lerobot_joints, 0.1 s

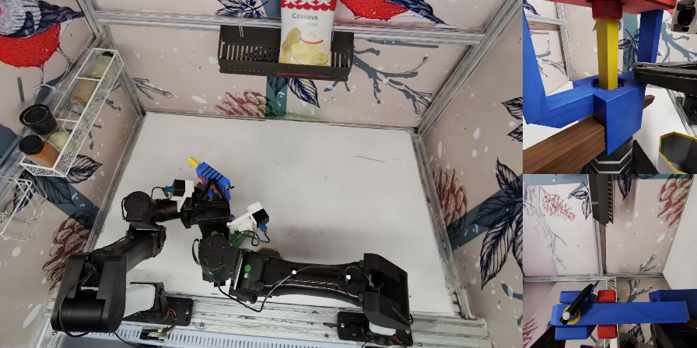R joints 83 106 81 29 71 87, 220 139 337, 98 19 1, 0 2 -100, 68. L joints 3 74 17 70 79 -12, 247 149 232, 24 -97 2, -97 -24 0, 32. Camera -92 14 935, 53 3 -85, 8 -100 1
{"right_j1.pos": 83.5, "right_j2.pos": 106.5, "right_j3.pos": 81.3, "right_j4.pos": 29.4, "right_j5.pos": 71.1, "right_j6.pos": 87.1, "right_grip.pos": 76, "left_j1.pos": 3.3, "left_j2.pos": 74.1, "left_j3.pos": 17.2, "left_j4.pos": 70.0, "left_j5.pos": 79.0, "left_j6.pos": -12.4, "left_grip.pos": 36}

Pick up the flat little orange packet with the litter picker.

{"right_j1.pos": 83.4, "right_j2.pos": 106.4, "right_j3.pos": 82.4, "right_j4.pos": 28.4, "right_j5.pos": 71.0, "right_j6.pos": 86.3, "right_grip.pos": 76, "left_j1.pos": 3.5, "left_j2.pos": 72.6, "left_j3.pos": 18.2, "left_j4.pos": 67.7, "left_j5.pos": 79.2, "left_j6.pos": -12.3, "left_grip.pos": 0}
